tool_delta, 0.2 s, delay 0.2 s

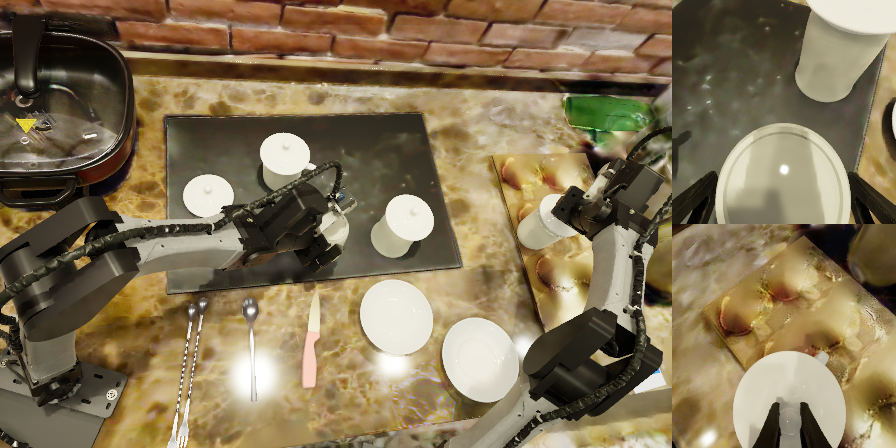R 627 713 407, 34 78 53, 84 0 -54, 16. L 138 781 348, 62 67 40, 54 0 -84, 92. Camera 862, 18 89 41, 98 -20 0

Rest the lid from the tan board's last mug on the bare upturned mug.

R512470443504499495484 L524499428500500500501
